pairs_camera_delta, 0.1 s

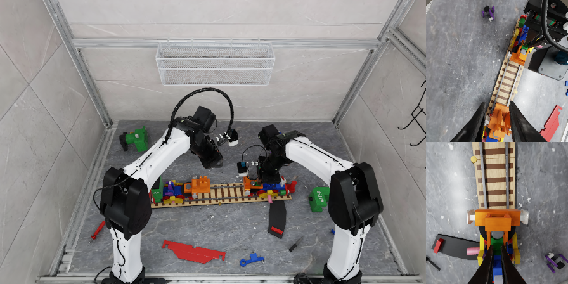R 178 147 908, -24 62 75, -4 -78 63, 12. L 16 67 858, 44 44 78, 39 69 -60, 36. Camera 888, 1 -64 -77

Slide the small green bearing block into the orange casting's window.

R: position x=+0 y=-2 z=-1 rotation rx=-0.8 ry=-2.5 rz=-1.1 grip=-12 | L: position x=+0 y=+0 z=+0 rotation rx=+0.1 ry=+0.0 rz=+0.0 grip=-1
